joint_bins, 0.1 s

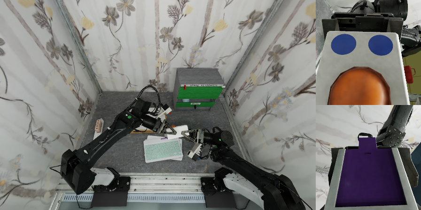R joints 25 57 20 58 -58 -99, 176 -64 310, 9 98 19, -46 -13 88, 75. L joints -36 78 71 -31 68 -31, 173 -10 321, -31 -91 -26, -44 -11 89, 95. Camera -107 61 878, 63 -1 -78, 0 -100 2

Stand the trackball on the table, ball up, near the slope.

128 128 128 128 128 128 92 128 128 129 127 128 129 255
